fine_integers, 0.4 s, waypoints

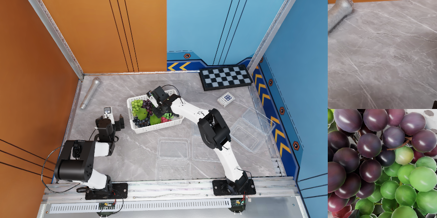R 425 52 45, 35 29 -89, 67 -74 3, 50. L 377 314 73, 90 13 -42, 10 -99 -10, 98. Camera -107 22 976, 50 0 -86, -3 -100 -1
42483,5237,4522,-27226,-10652,-6631,5040,37714,31373,7295,-25433,-446,-16072,9828

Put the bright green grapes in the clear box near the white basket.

42434,4808,4127,-27376,-10588,-6594,3716,37717,31374,7300,-25432,-447,-16074,9828
